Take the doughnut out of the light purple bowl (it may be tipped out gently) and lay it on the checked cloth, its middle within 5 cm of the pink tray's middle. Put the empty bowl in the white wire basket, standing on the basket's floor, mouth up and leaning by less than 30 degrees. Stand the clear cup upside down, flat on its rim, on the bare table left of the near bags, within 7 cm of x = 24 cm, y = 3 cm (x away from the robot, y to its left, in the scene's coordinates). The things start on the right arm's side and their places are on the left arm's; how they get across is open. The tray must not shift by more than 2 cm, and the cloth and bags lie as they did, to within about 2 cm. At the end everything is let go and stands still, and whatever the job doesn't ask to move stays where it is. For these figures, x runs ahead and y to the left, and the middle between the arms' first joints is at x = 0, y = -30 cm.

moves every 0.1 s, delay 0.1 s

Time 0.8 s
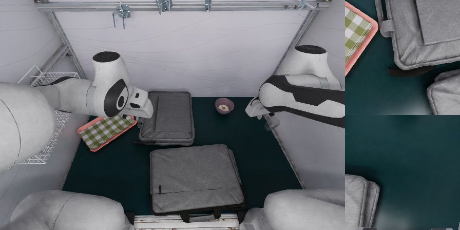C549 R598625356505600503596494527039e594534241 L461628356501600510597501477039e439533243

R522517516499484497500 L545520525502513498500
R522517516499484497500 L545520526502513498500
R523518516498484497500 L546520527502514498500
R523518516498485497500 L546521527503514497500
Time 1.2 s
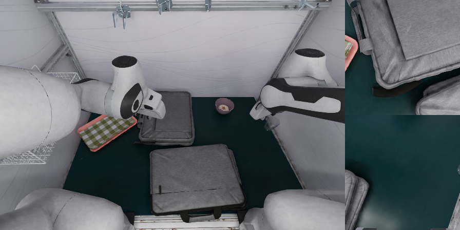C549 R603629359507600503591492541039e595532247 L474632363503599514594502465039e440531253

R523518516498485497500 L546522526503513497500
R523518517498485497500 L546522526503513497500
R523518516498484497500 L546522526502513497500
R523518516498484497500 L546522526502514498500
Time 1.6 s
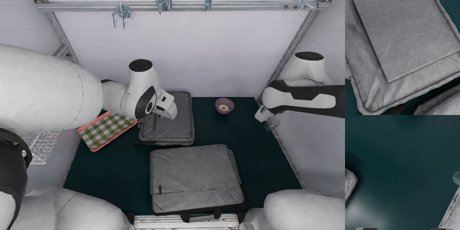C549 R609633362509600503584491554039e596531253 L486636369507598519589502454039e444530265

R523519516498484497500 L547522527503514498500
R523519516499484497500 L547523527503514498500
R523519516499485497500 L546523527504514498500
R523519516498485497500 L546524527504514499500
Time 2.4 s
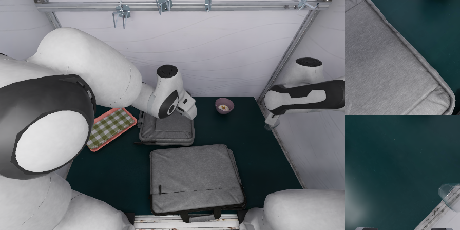C549 R620641369512599505564488576039e597530267 L512645381517595525575504434039e452534288

R524519516499484497500 L547524528504514499500
R524519516499485497500 L547524528504514499500
R524520516499485496500 L547524528505514499500
R523520515498484496500 L548524528505514498500
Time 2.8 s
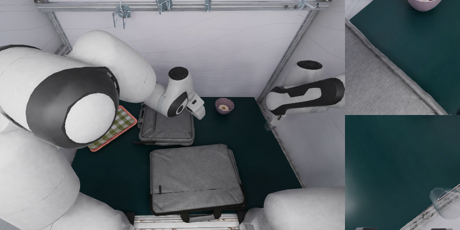C549 R625644373513599506553487584039e598530273 L523648387520594527567506426039e457538297

R524520515498484496500 L548524528505514498500
R524520515498484496500 L548525528505514499500
R524519516498484496500 L548525528505514499500
R524520516498484496500 L548525528505514499500
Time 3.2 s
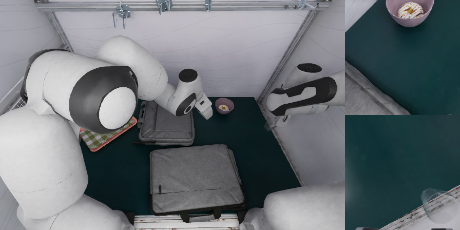C549 R631649376515599508538487592039e599531281 L537653394526592529556510418039e463545308

R524520516499484496500 L548525529506514498500
R523520515499485497500 L548525529506514498500
R523520515499485497500 L549525529506514498500
R523520515499485497500 L549525529506514498500
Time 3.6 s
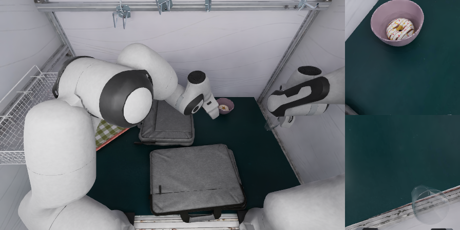C549 R637653380517598509523487596039e599533288 L550658400531590530546513412039e468553315

R522520515499486498500 L547523528506513498500
R517517512499490498500 L537520523504510499500
R515515511499491498500 L533518520504509499500
R513513510499492499500 L528516518503508499500
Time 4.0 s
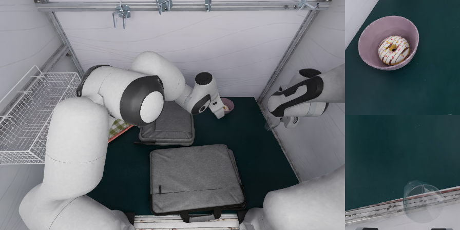C549 R642657383519598511512487598039e600534294 L560662405536588531537517409039e472562322

R512512509499492499500 L526515516503508499500
R511511508499493499500 L523514514503507500500
R509511508500494499500 L520513512502506500500
R507510507500495500500 L517512510502505500500
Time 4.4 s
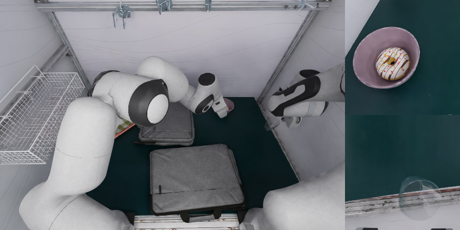C549 R645658384519598511505488599039e601535297 L566664409538587531532519407039e475567325

R506510507500496500500 L516512509501505500500
R505510506500496500500 L514511508501505501500
R505509506500496500500 L514511507501505501500
R505509506500496500500 L513511507501505501500
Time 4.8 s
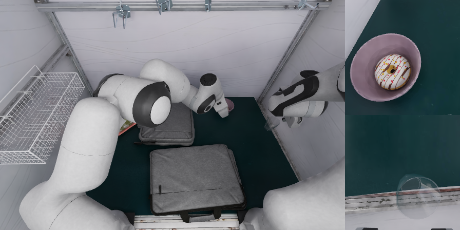C549 R646659385519598511501488599039e601536298 L569665410540586531530520407039e476570326

R504508505 L511510506501504501500
R503507505 L508509504500503501500
R501507504 L506508503
R501507504 L505508502
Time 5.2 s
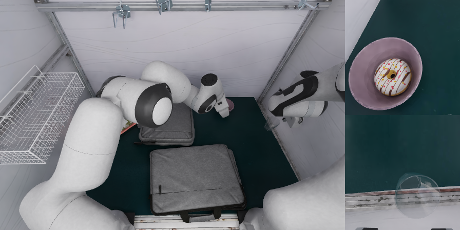C549 R647660385519597512499488599039e601537299 L571666411541586531529520406039e476572327

R501506504 L504507502
R501506504 L504508502
R501506503 L504507502
R501504502 L503505501
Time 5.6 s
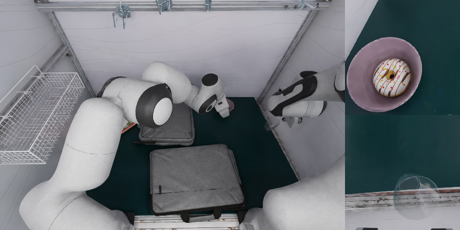C549 R647661386519598512499488599039e601537300 L571667412540586530527520406039e477573328

R501502501 L502503501
hold
hold
L499498500
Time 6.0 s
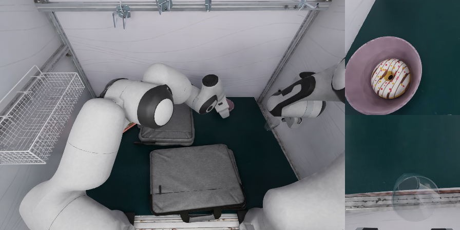C549 R647661386519598512499488599039e602538301 L572668412540586530526520406039e477575328

L499498499
L499499499
L499499499
L498499499
L498499499
L498499499
L498499499
R498512497 L510506498
R498524496 L521513498
R498537495 L533522499
R498547494 L541529501
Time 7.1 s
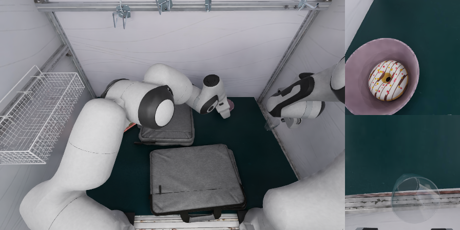C549 R647665386519597512499488599039e602539304 L575669411540587529525520405039e479577328

R499546494 L539530504
R501543497 L534533510501497499500
R503539500 L529533515501497499500
R504533502 L523530517502496499500
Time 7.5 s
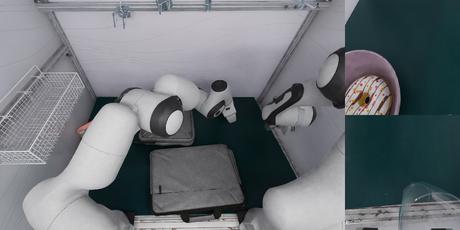C549 R646677384518598512499488599039e604544312 L585677410540587528523520405039e485587328

R506528505 L519527517502496499500
R505519506 L514519514502497499500
R504512506 L511511510501497499500
R503507505500500499461 L508505508501497499461
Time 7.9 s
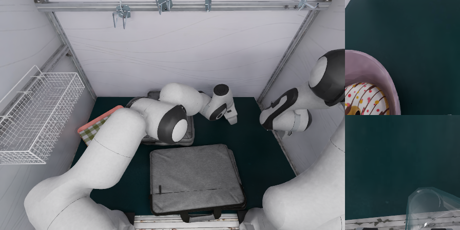C549 R647683384518598512499488599039e605547316 L588683412540587528524520405039e488595329

R502504504500500499461 L506501506501497500461
R502503503500500499478 L505501504501498500479
R501503502500500500495 L505501503
R501503502500500500495 L505502502
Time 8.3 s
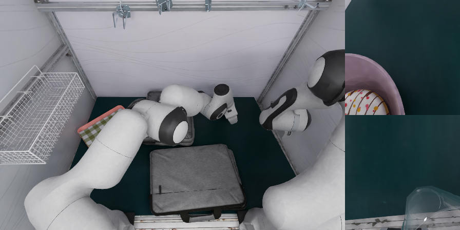C549 R648683385519598512499488599005e605548317 L589684414540587529525520405004e489597329

R501503502500500500495 L503502502
R501497502 L500495501
R501491502 L498489501
R501477501 L494475500
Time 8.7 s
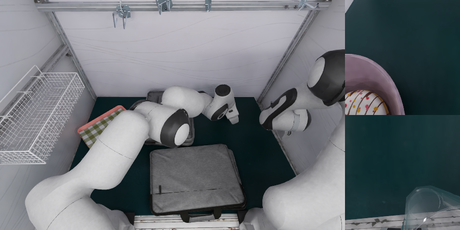C549 R648683385519598512499488599005e605548317 L590684414540587530526521406004e490598329

R500463500 L490461500
R499450497 L487450498
R498441493 L483444495
R498437490 L480443491
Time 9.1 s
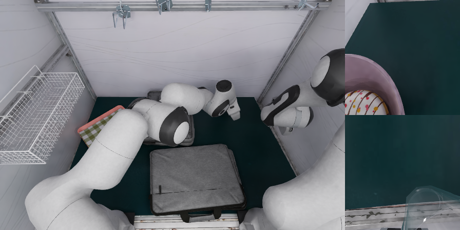C549 R649675388519597514499486599005e604544312 L590673417541585533527523407004e488593328

R497437488 L478444488497501501496
R495453486 L480461485497501501496
R494470485 L483478484496501501496
R494484484 L486492483496501501496
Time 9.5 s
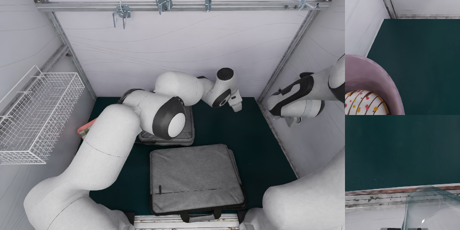C549 R649661390519597514500485599005e603539304 L587660418540585534528524407004e486584327

R494493483497499500495 L489498484496501501496
R495495483497499500495 L491499485497501500496
R495494484 L491497487497501500496
R496493487 L492497488
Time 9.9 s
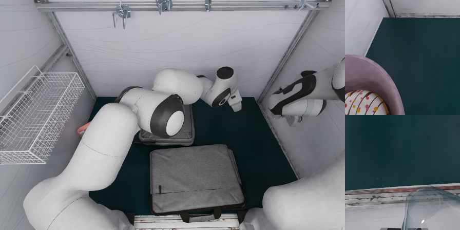C549 R649661388519597513499487599005e603538301 L586659417540586533528523407004e484581327

R496493491 L492501488
R497494495 L494508489498502501496
R499497498 L496513490
L499512494
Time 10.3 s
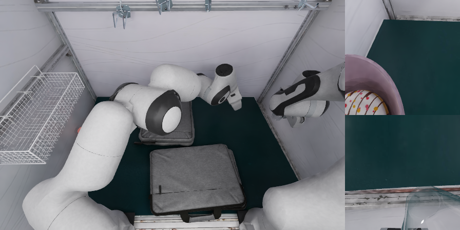C549 R648659385518598512498488599005e602536298 L584657414540586531528521406004e483578326

R501502502 L500508498
R501503502 L501503501
R501503502 L502500503
R501503502 L502499504
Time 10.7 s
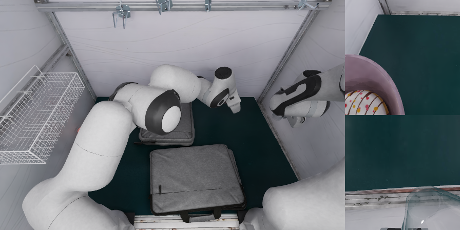C549 R648658385518598512499488599005e602536298 L584659413540587530527520406004e483577326

R501503502 L502499503
R501503502 L503500503
R501502502 L503500502
R501501503 L503500502
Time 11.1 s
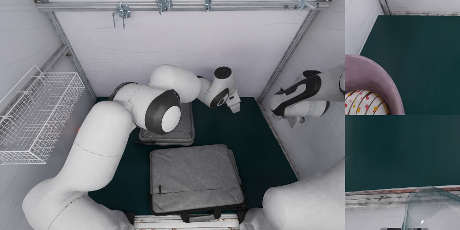C549 R648659385518598512499488599005e602536298 L584659413540586530526521406004e482577326

R501500503 L502500502
R501500503 L502501502
R501500504 L502502502
R501500503 L502502501
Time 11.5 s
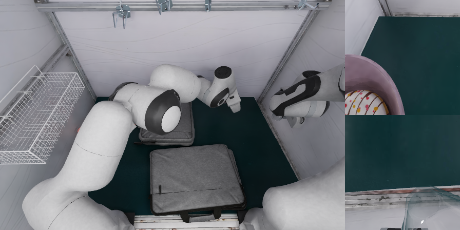C549 R648659385518598512499488599005e602536298 L584659414540586530526521406004e482577326

R501500503 L501502501
R500500502 L501502501
hold
hold
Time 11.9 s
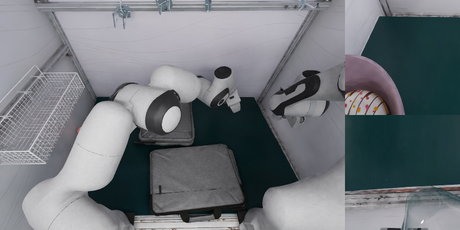C549 R648659385519598512499488599005e602536299 L584659414541586530526521406004e483578327

hold
hold
hold
L486500498499499503496
L472500496498498505496
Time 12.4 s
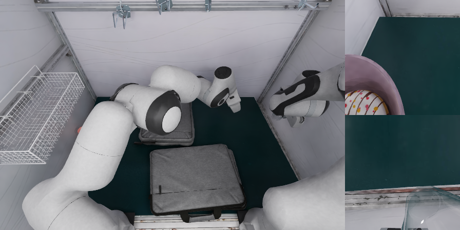C549 R648659385519598512499488599005e602537299 L584659414541586530526521406004e482578327

L457499495497496507496
L445498493496496508496
L437495490496495509496
L448493488496496508496
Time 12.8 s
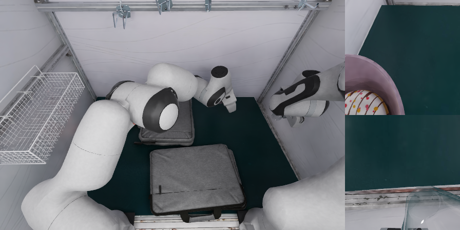C549 R648659386519598512499488599005e602537299 L575661415536589529528519406004e479575327

L447493485496496508496
L446493483496496508496
L440494482496496509496
L449495484497496508496
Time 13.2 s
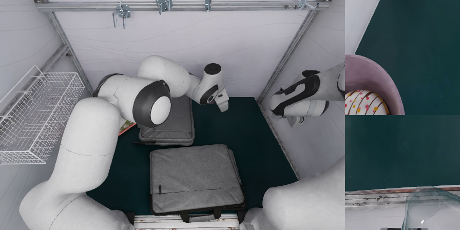C549 R648659386519598512499488599005e602537299 L563660415529592527530518406004e475568325

L447494484497496508496
L445494483496496508496
L440495483496495509496
L449495485497496507496
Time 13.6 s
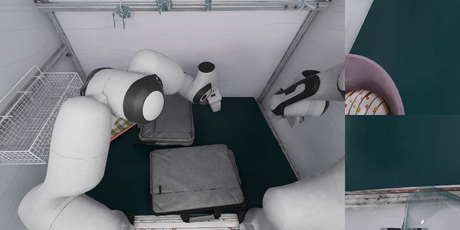C549 R648659386519598512499488599005e602537299 L553660413523594525531517407004e471563324

L447494484497496507496
L445494483496496508496
L440495482496496508496
L450494484497497507496
